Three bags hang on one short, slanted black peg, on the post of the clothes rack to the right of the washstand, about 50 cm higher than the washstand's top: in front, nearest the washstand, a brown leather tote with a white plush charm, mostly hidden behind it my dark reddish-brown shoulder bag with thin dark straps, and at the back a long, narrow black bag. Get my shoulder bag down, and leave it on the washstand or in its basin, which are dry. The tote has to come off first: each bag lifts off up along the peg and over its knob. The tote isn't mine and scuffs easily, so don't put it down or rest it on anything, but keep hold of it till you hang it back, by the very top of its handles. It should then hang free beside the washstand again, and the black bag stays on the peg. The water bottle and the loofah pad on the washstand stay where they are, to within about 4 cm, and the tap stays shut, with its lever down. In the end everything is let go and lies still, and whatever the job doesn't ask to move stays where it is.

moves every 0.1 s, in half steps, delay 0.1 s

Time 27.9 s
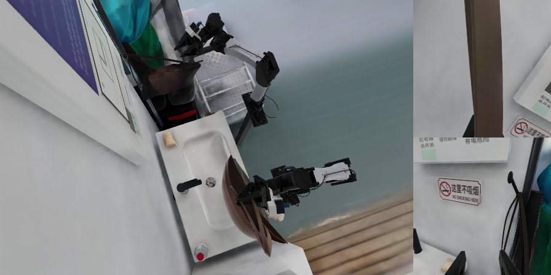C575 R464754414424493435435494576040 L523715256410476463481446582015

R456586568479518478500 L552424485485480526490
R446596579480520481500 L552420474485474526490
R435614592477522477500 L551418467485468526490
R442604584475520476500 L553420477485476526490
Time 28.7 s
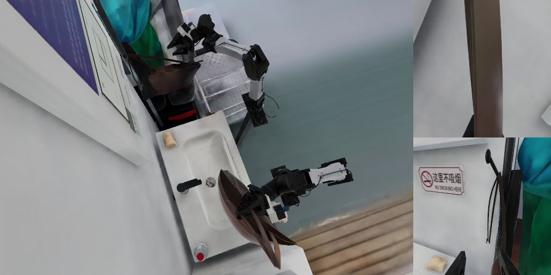C575 R454766424422493438438495579040 L523714244421478443460448576015

R416568518480518481500 L561408439481448524490
R428558517483516480500 L565408441481448524490
R444556530483518480500 L566406443481448524490
R455562539482518477500 L567406446481450524490
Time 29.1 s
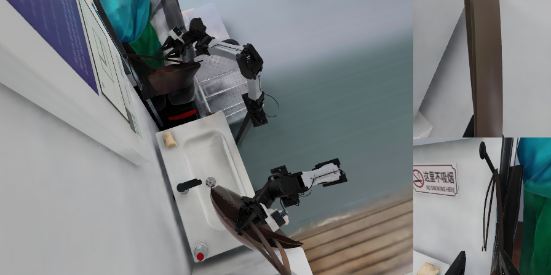C575 R445767420422491438439494579040 L523711232437477426442451565015

R462572543479518473500 L567410450480452522490
R466574544479516472500 L564414458481456520490
R467574542479514472500 L562422472481464518490
R469574541479514472500 L557426483481470518490
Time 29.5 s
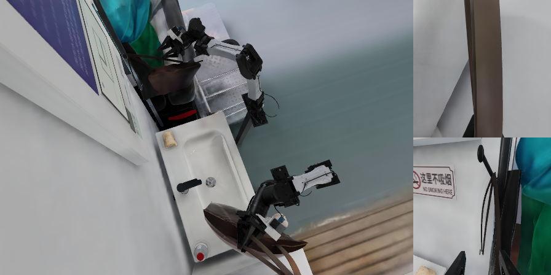C575 R444766420421490440440493580040 L525707221456474414429452551015

R469576541479514472500 L557430489484476517490
R469576541479514472500 L553432494484478517490
R469576541479514472500 L551434498485482515490
R469576541479514472500 L546440504483488514490
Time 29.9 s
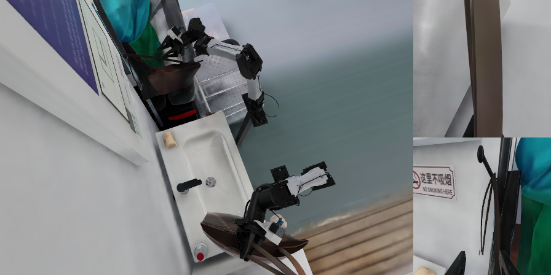C575 R444766420421490440440493580040 L527705216467472410424452543015

R469576541479514472500 L543442505484488513490
R470576539479514472500 L541442505485488511490
R474570537481512474500 L540442504485488511490
R485550526485508478500 L539444506485492511490
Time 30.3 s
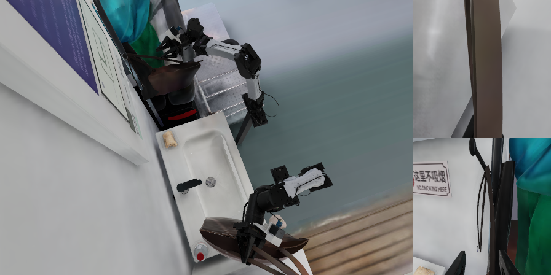C575 R441770422419492442442498581040 L527703214474471408421451538015

R492536518487506484500 L539448510485494511490
R495532517489506485500 L539448517485498509490
R495530517489506485500 L537448520485500511490
R496530515489504485500 L534450521487500510490
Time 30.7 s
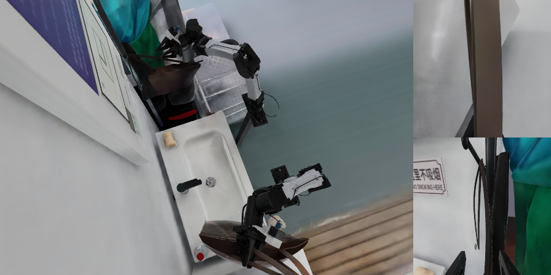C575 R440772423418492443443500582040 L528703212477471407420451535015

R496530515489504485500 L533450520487502510490
R496530515489504485500 L533450520485502509490
R496530515489504485500 L531454520485502509490
R496530515488504486500 L528456521486502507490
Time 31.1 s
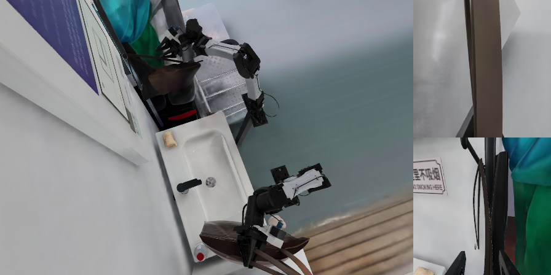C575 R440772423418492443443500582040 L529702212478470407420451534015

R496530515490504487500 L528456521486502507490
R496530515490504487500 L529456519486502507490
R496530515491504485500 L528456521486502507490
R496530515491504485500 L528456521486504507490
R496530515489504485500 L528456521486504507490
R496528515488504486500 L528456521486504507490
R496528515488504486500 L528456521486504507490
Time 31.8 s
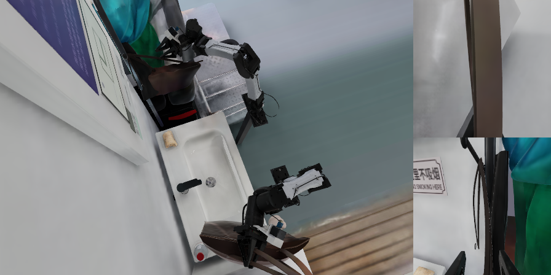C575 R440772423418493443443500582040 L529702212478470407420451534015

R496528515490504487500 L526456520486504507490
R496528515490504487500 L526458520488504508490
R496528515490504487500 L525462517488504508490
R496528515490504487500 L523464517490504509490
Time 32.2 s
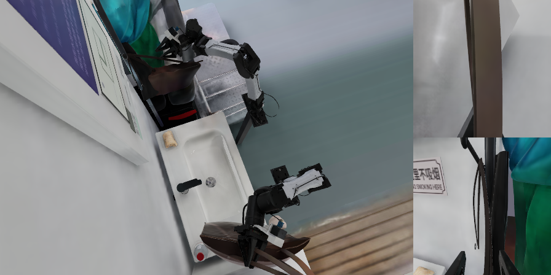C575 R440772423418493443443500582040 L529701212479469407420451535015

R496528515490504487500 L523466517491504507490
R496528515490504487500 L521468518491504507490
R495528511490504487500 L521468518491504505490
R497524507490502487500 L521468518491504505490
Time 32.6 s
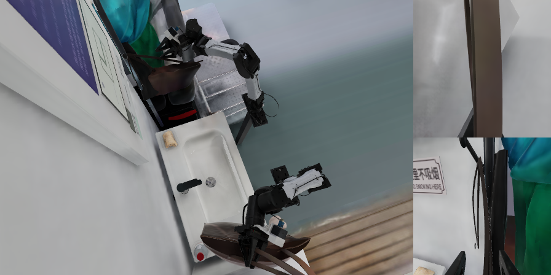C575 R440773424418493444443502582040 L530701212479468407420451535015

R499518506493502491500 L519470517491504505490
R500514504494502493500 L521470518491506507490
R500512504496502494500 L521470518491506507490
R500512504496500494500 L519470517491506507490
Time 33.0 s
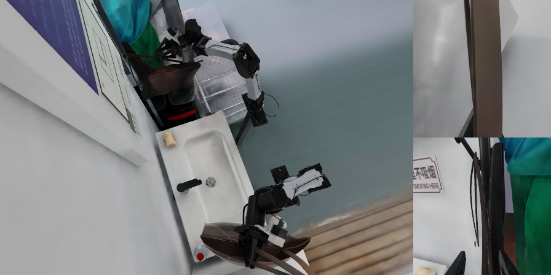C575 R440774424417494444444505583040 L530700212479468407420451535015

R501512503495500496500 L519470517491506505490
R501510503 L519472517491506505490
R501508503 L519470517491506505490
R501508503 L519472517491506505490
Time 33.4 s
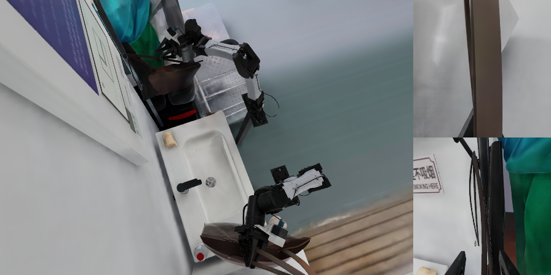C575 R439775424417494445444506583040 L530700212480468408420451535015

R501508503 L519472517491506505490
R501508503 L519472517491506505490
R501508503 L519472517491506505490
R501508503 L519472517491506505490
R503508503 L518474514493504506490
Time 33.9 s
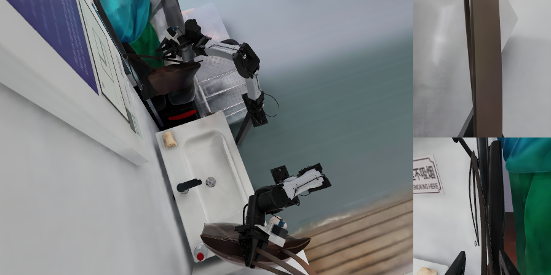C575 R439775424417494445444507583040 L530700213479467408421451536015

R502506501 L515480511494502504490
R502506501 L507490505
R501504498 L497496501
R501504498 L494500499
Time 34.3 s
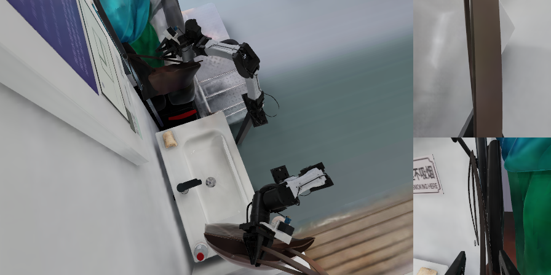C575 R439775425417494445445507583040 L533696214479464409422450538015

R501504498 L494502499
R501504498 L494500499
R501504498 L494502499
R501504498 L494500499
R501504498 L494502499
L494500499
L494500499
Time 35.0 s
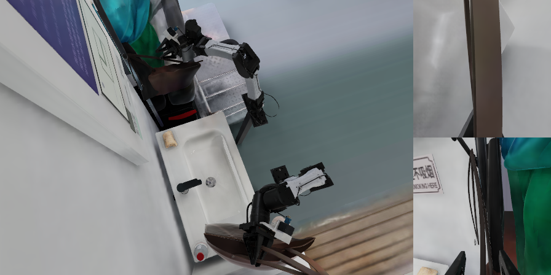C575 R440776425417495445445508583040 L533696214479464409422450538015

L494500499
L494502499
R497498497 L494502499
R493498495 L494502499
R480498487 L496502500
R465496481 L496502500
R453492473 L494502499
R446484468 L494502499
